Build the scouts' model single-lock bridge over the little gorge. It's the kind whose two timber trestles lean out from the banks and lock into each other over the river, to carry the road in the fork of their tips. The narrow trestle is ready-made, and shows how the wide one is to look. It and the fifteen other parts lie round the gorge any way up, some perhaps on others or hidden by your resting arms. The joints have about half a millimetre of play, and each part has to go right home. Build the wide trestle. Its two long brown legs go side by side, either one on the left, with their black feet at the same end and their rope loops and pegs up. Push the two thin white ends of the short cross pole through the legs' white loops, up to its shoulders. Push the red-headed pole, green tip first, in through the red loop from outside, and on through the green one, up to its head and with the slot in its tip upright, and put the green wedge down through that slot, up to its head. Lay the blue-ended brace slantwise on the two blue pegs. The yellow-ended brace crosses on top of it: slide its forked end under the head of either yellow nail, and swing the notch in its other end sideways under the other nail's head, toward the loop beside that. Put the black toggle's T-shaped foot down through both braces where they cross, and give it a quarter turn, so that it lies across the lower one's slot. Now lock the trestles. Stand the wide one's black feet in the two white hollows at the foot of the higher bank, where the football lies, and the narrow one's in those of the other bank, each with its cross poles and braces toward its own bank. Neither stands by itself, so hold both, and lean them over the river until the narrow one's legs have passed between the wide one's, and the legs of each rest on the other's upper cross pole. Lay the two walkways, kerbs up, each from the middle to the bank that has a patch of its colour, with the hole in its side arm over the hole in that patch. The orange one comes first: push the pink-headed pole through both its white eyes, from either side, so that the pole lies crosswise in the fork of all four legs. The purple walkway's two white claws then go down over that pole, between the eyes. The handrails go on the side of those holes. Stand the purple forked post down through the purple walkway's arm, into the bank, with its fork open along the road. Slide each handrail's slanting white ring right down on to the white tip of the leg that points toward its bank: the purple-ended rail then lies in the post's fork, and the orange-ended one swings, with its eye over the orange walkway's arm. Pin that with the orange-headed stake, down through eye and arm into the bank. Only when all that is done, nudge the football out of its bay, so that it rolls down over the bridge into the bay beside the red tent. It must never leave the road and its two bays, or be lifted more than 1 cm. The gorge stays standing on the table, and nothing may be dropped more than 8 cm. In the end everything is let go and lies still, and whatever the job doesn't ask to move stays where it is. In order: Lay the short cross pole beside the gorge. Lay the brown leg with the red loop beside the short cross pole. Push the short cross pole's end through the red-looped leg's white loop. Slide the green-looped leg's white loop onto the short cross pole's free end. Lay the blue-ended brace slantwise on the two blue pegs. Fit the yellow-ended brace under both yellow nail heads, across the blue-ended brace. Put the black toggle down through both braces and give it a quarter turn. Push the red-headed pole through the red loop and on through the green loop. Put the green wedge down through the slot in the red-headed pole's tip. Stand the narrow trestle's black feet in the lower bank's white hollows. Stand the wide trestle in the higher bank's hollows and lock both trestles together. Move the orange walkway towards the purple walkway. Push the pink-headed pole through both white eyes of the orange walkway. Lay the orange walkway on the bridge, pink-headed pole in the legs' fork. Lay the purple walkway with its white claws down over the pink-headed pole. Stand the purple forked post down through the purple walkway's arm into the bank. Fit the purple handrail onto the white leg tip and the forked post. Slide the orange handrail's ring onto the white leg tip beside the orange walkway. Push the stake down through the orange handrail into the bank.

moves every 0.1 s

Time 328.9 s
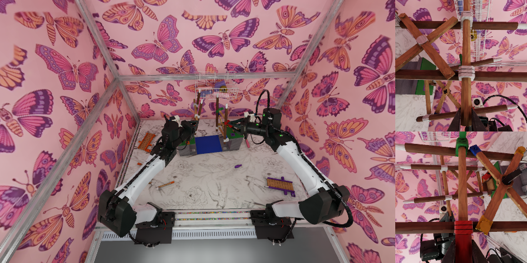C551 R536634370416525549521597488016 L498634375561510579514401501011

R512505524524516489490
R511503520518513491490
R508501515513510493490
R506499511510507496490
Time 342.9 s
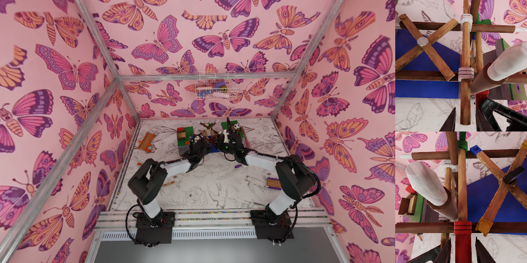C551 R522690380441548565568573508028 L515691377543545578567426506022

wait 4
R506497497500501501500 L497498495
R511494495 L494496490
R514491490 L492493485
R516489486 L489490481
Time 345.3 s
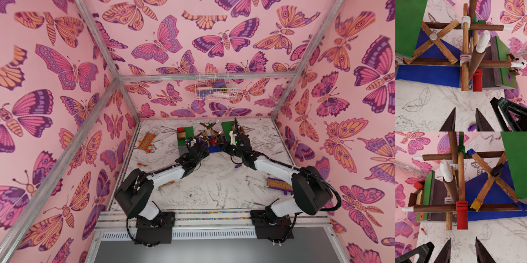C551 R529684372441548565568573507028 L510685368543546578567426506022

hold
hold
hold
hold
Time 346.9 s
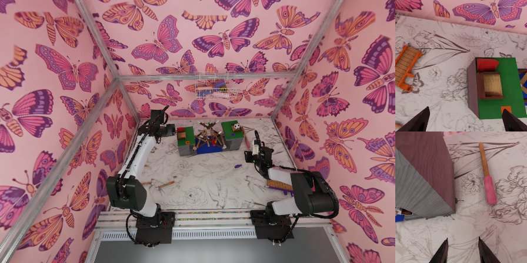C551 R580709374485557581598520504034 L448664385506577564599489504081

R535507553509502479500 L433531510476525517500
R526498556510501484500 L436535511477525513500
R518496546509501489500 L440541513480524507500
R512502535506501492500 L443545516482522504500
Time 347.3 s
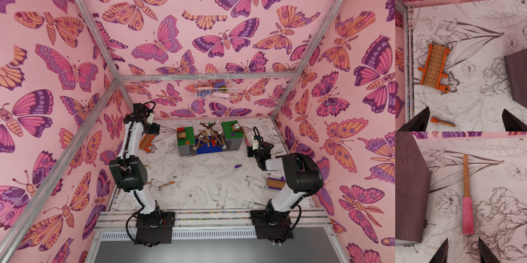C551 R588713387494554584600504505034 L424674390502589546599503489081

R507503521504501495500 L449553517485520501500
R505500514503502497500 L453557519487519499500
R504497511503502498500 L461562520490516497500
R504497510503502499500 L466564522493514496500
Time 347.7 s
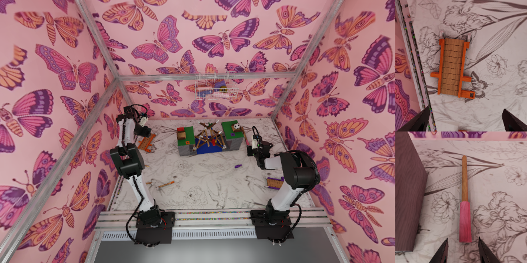C551 R588714389494553584600501506034 L406691397505594534597503477081

R503497510502502499500 L476561520495511495500
R503498509502502500500 L483556522498509496500
R503499507 L490543521501507496500
R502501504 L493534520502506497500
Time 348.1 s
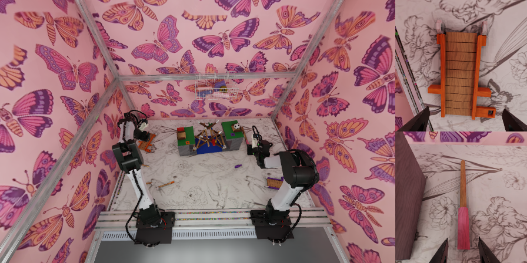C551 R589713391496552585600500505034 L400708401509596528595500470081

R501501502 L496520515503504497500
L497512511503503497500
L499508506502502496500
L500507504501501496500
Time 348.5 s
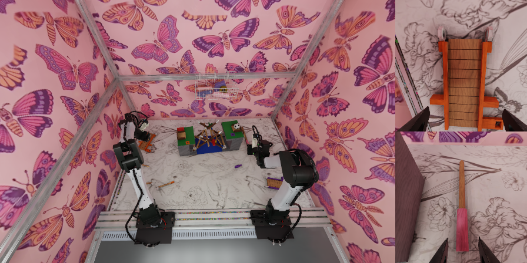C551 R589713392496551586600500505034 L399710403509595530595501468081

L500508503500501496500
L500508503500501496500
L500508502500501496500
L501507500499501497500
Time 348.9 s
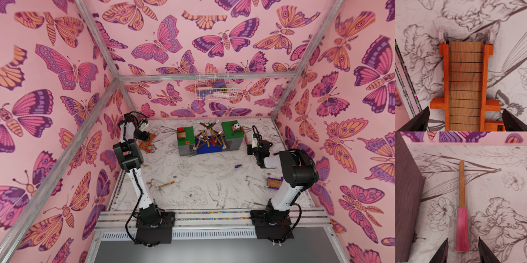C551 R589713392496551586600500504034 L399711404511595530595499468081

L502504499
L502501500
L502499499
hold
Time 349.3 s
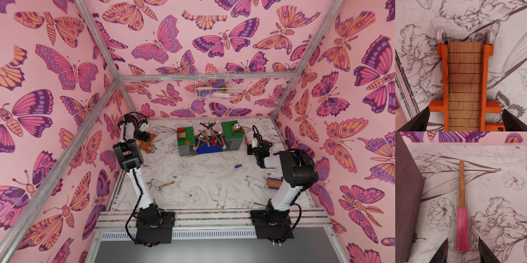C551 R589713392496551586600500504034 L399712404513594530594498467081

hold
hold
hold
hold
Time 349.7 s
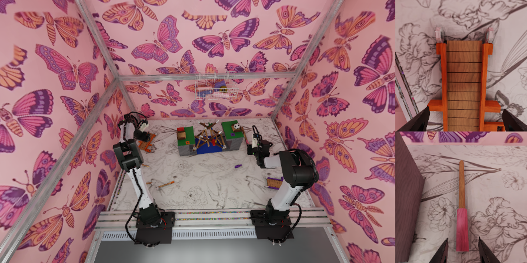C551 R589713392496551586600500504034 L399712404513595530594498467081

hold
hold
R500505503501500500500 L502508502
R500509506502501500500 L505517503499500499500
R500509506 L505517503
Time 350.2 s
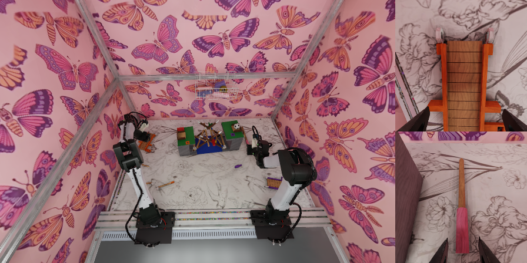C551 R589716392496552585600501504034 L399713404513595530594498467081

R497509508503500501500 L505523505
R496505510504500501500 L506525506
R495506511505499501500 L506525507
R496503508504499500500 L505519505
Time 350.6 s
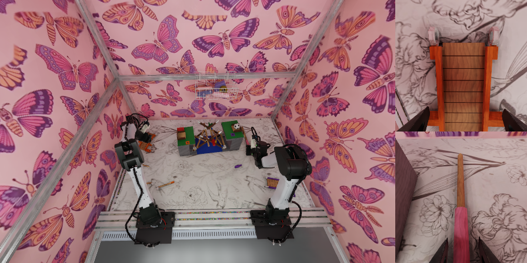C551 R589720394497551586600501503034 L400718406513595529594497466081

R496501507503499500500 L502515505
R496499508503499500500 L501513505501498500500
R496501508 L500513505
R497505506 L499513506
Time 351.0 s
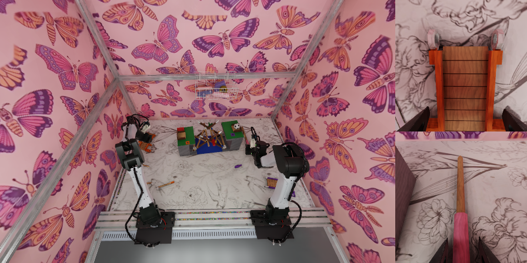C551 R589721397497549587600501503034 L399719407513594530594498466081

R498507504 L500512504
R499506504501500500500 L501511502
R500506502 L501507502
R500506499 L500504503
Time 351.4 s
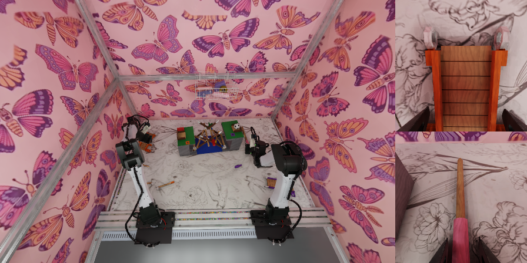C551 R589721399497547588600501503034 L399721407513595529594497467081

R499506497 L500504503
R498506497 L501504503
R499506497 L501504502
R499506497 L501504501
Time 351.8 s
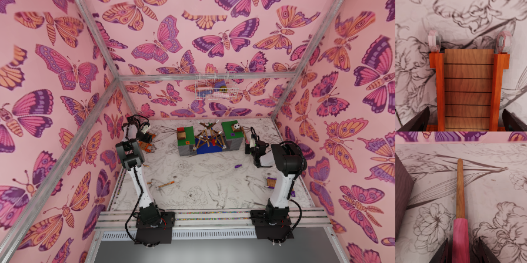C551 R589721399497547588600501503034 L399721408513594531595498468081

R499506497 L501505499
R499506497 L502505498
R499506497 L501504498
R499506497 L501502499
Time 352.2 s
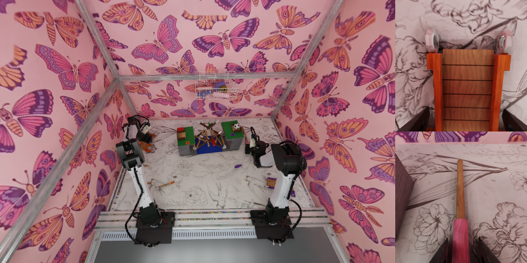C551 R589721399497547588600501503034 L400722408513594530595497468081

R499506496
R499505496
R499505496
R499505496
R499504496 L499499499500500500460
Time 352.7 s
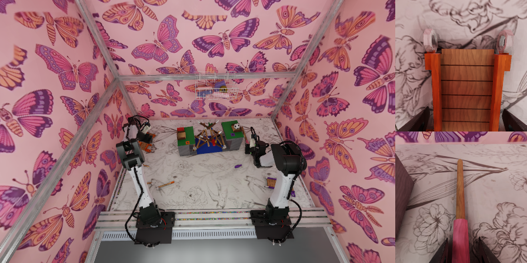C551 R589721399497547588600501503034 L400722408513594530595497468072

R499503497 L499499499500500500460
R499503496 L500488501502500501460
R500503497 L500478503503500501460
R500503497498500500465 L500471502503500501460
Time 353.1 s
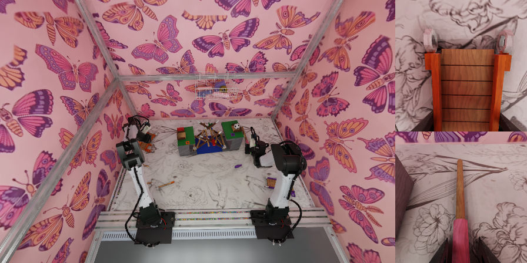C551 R589721399497547588600501503025 L400722408513595530595497468061

R500503497498500500465 L501463502502500501460
R499495497498500500484 L500460501
R499487498499500500484 L499461500501500501490
R499482498499500500484 L500472497
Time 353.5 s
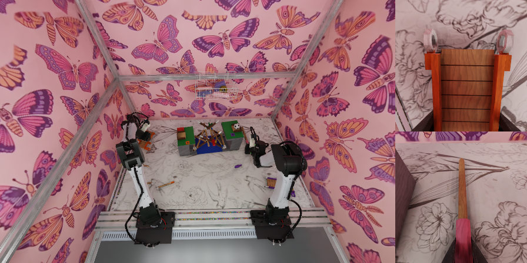C551 R589721398496548587600501504016 L400716408513594530595497468061

R501477499 L499477497
R501476501 L500486497
R501475503 L499489497
R501477505504500500490 L498488500
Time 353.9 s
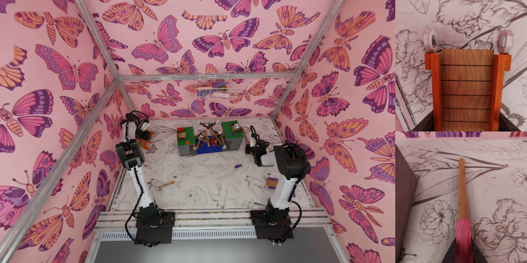C551 R589719397496552585600501504016 L400714407514595528595496468061

R501475506505500500490 L498488501
R501473506505500500490 L498488502
R502470507505500500490 L498491501
R502468508506501500490 L498492501
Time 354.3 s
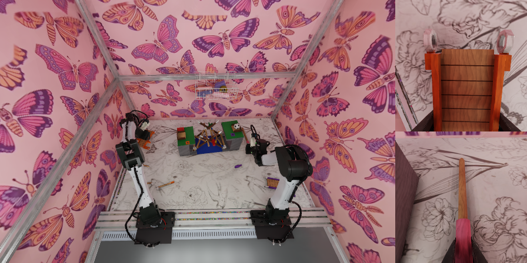C551 R589718395496554584600501503016 L400713407514595529595496468061

R502470509507501500490 L499493501
R502471511508501500490 L499493501
R502472512508500500490 L499493501
R502472512508500500490 L499494501
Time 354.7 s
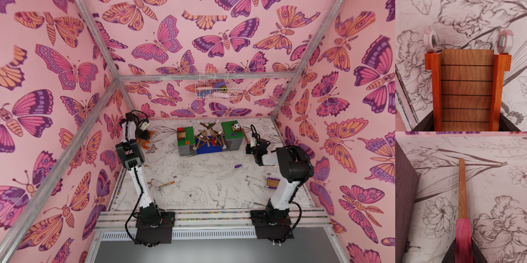C551 R589718395496555583600502503016 L400713407513595529595496468061

R502472512508500500490 L499494501
R502472512509500500490 L499494501
R501473512509500500490 L499494501
R501476512509500500490 L499497500
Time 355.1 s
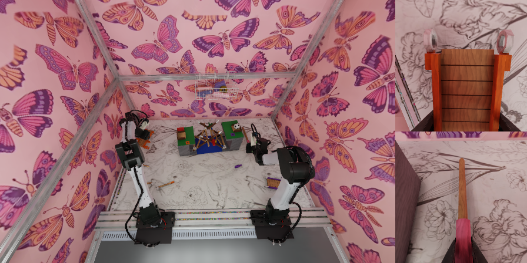C551 R589715396496554584600501503016 L400711407513595530595497468061

R500481510507500500490 L500499500
R500487507505500500490
R500493504503500500490 L500502500
R500496502 L500503500
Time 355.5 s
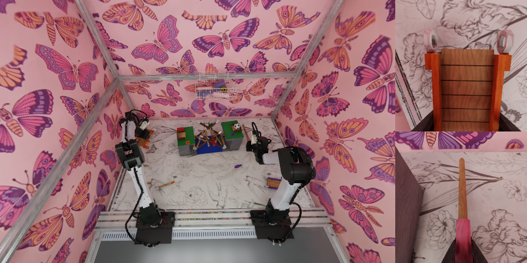C551 R589711398496550587600501503016 L400711408513595530595498468061

R500498501 L500502500
L500502500
L500502500
L500502500
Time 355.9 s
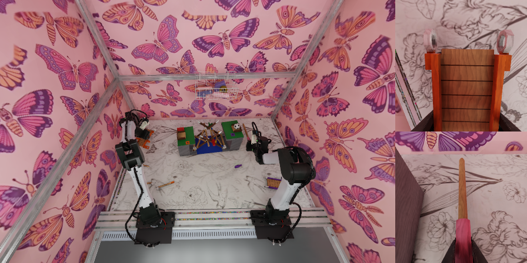C551 R589711398496549587600501503016 L400711408513595530595498468061

L500502500
L500502500
R511488507503503502490 L509486500501500500490
R521475515506505504490 L518470499502499500490
R534456522508505505490 L535457494501498500490
R539444524509503505490 L550447488500498499490
R537438511505494499490 L561445481498497499490
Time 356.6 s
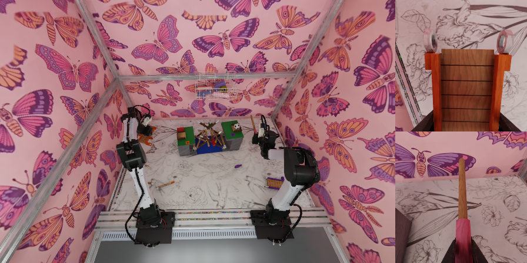C551 R600695406501538593600504497016 L410697407512594533595500468061

R532439498500486493490 L564451475496496498490
R516450473494474485490 L562461468494494498490
R502460456490464480490 L560468463493493498490
R478480438488456479490 L558473457493492498490
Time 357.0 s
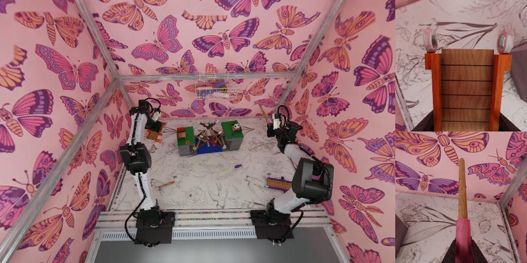C551 R612670401491534594598488514016 L431681400512593533595499468061

R462494429488450481490 L557473455493492499490
R444512422490447488490 L555475451494492499490
R434521418491446494490 L553477449495491500490
R425524419495447502490 L551485442494491500490
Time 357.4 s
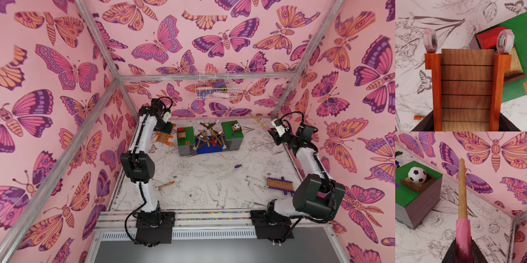C551 R601664381458541581578472555016 L451670385512594532596497471061

R419525419497448508490 L548488440494490500490
R417534425495452515490 L544495437495490500490
R418540431493456520490 L540500436495489501490
R419549443488462520490 L536511434496489501490
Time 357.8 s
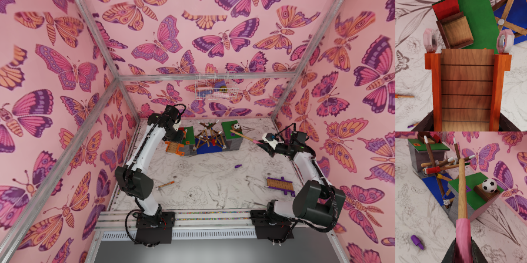C551 R579672363425538555548474584016 L469665363513594530596496474061

R425554452484467518490 L534517435497488501490
R433562467481474511490 L529531438498487501490
R441568478480480505490 L528539446500487501490
R451571483483486498490 L525553459501486500490
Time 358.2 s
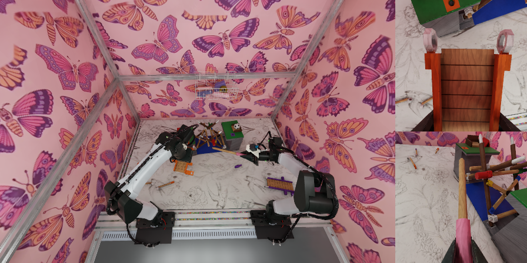C551 R557689355411538526522487597016 L479673339510596527597496478061

R459575485486490493490 L525563469502486500490
R474571479488492493490 L522573482503487501490
R484566473490493494490 L522579489503488501490
R494551469492494496490 L519574498504490500490
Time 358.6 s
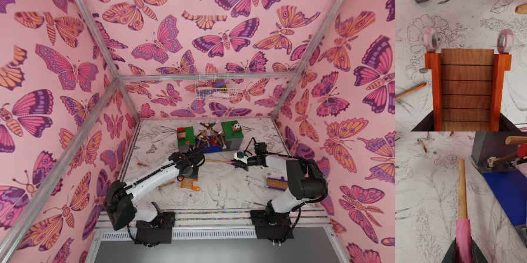C551 R548706352412545515512490599016 L485696328506596526599498484061

R498540468493494498490 L516569503505491499490
R498527473493495499490 L513558506505493499490
R498521477492496500490 L510549507505495499490
R499518478490497500490 L508531508504496499490
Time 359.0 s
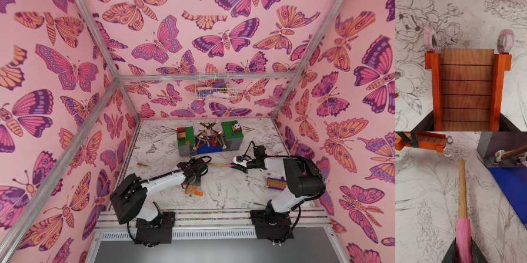C551 R548710350412546515509485599016 L488713327506596528599497489061

R499518478489497500490 L504519507503497500490
R499518477488498500490 L501511505502498501490
R499518477487498500490 L497511502501498503490
R499515479488498500490 L494512500500498505490
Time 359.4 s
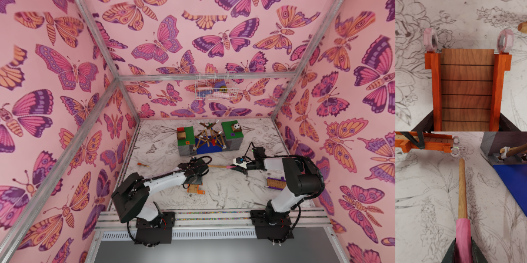C551 R548713347412547512508489599016 L491714329510595531599493490061

R499509486491499501490 L493512498499498505490
R499503492495499501490 L493511498499499505490
R499500495 L495508498499500503490
R499499498 L498503499
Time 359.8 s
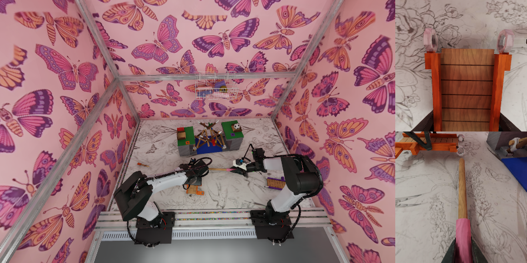C551 R548715345413548509507495600016 L489716329506595530600497491061

R499498499
R499498500
R499498500
R499498500
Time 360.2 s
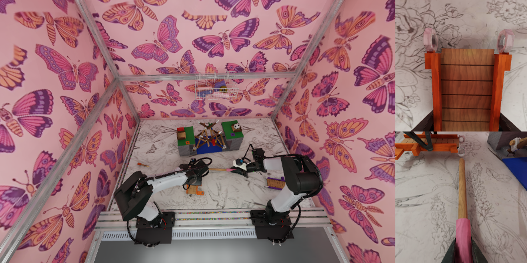C551 R548715344412548508507495600016 L489716329506595531600497491061

hold
L500505500
L500508500
L500511499500500501490
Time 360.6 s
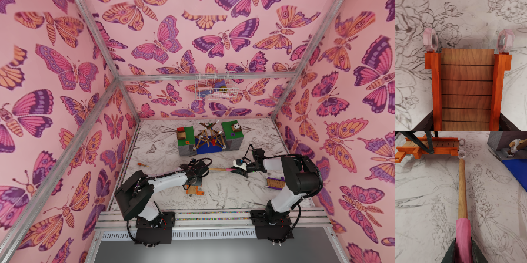C551 R548715344412547508507495600016 L489718329505595530600497491061

L500510499
L501508500
L501507501
L501508502
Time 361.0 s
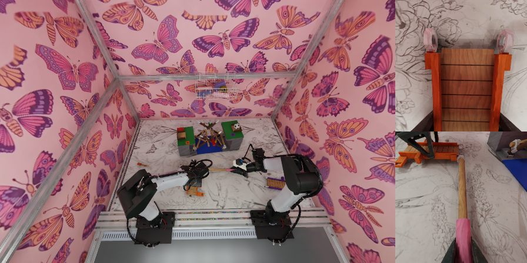C551 R548715344412547508507495600016 L489721328505595530600498491061

L501506502
L500504501
hold
hold
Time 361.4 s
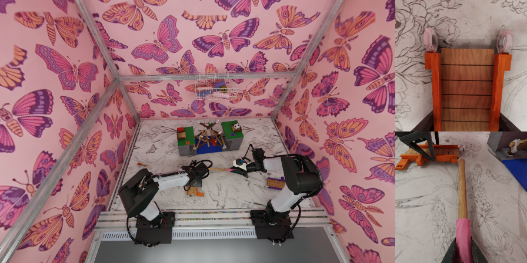C551 R548715344412547508507495600016 L489722329505595530600498491061

hold
L499500500500499499514
L499500500500499499511
L499500500500500500510
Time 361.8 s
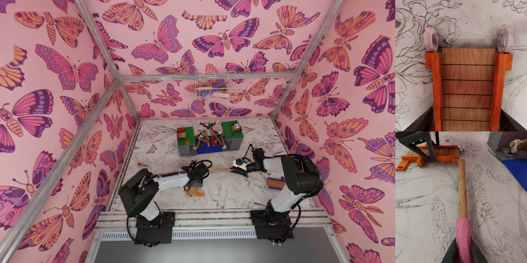C551 R548715344412547508507495600016 L489722329505595531600498491072

hold
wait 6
R497507500 L503488500501500498500
R495513499499501500490 L505478500502500497500
R493517500 L503466495
